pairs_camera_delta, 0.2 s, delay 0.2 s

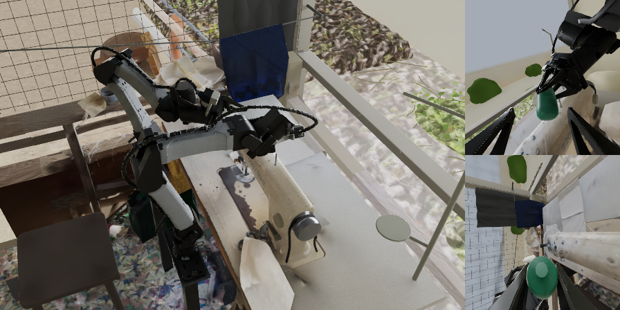R 93 -76 1279, 12 -27 95, 13 96 26, 38. L 20 -108 1293, 91 14 -38, -32 82 -48, 77. Camera 1100, 0 -75 -66

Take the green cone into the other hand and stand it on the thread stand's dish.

R: position x=+2 y=+12 z=-31 rotation rx=-0.6 ry=+0.4 rz=-1.0 grip=-5 | L: position x=-42 y=-10 z=+21 rotation rx=+2.4 ry=-2.8 rz=+2.3 grip=+16
